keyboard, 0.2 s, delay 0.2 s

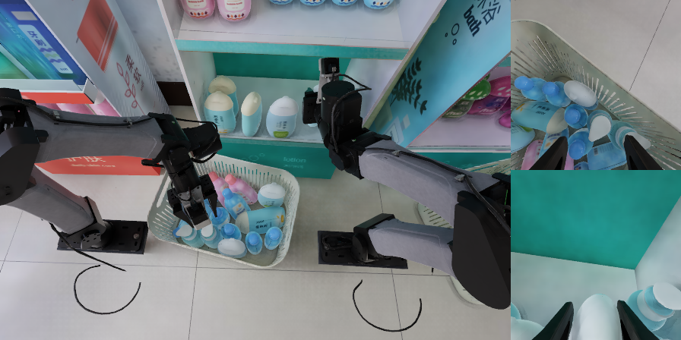R 156 546 443, -3 38 92, 100 -7 6, 44. L -125 654 154, 27 75 -60, -90 -2 -43, 54. Camera 905, 0 92 39, 100 0 0

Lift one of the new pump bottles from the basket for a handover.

R> x44 L> a1 f12 s3 e2
